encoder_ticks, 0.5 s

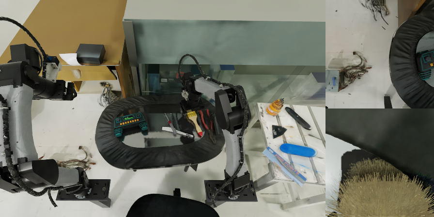R joints 20 126 94 -58 0 2, 389 -168 14, -1 0 -100, 31 -95 0, 70. L joints 13 77 99 -85 6 12, 271 355 312, 46 -1 -89, -1 -100 0, 93. Camera -163 -11 872, 56 -1 -83, 0 -100 1
2276,3486,3119,1385,2047,2070,70,2196,2925,3170,1082,2119,2186,93

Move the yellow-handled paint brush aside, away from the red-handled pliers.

2276,3486,3119,1384,2047,2070,57,2196,2925,3170,1082,2119,2186,93
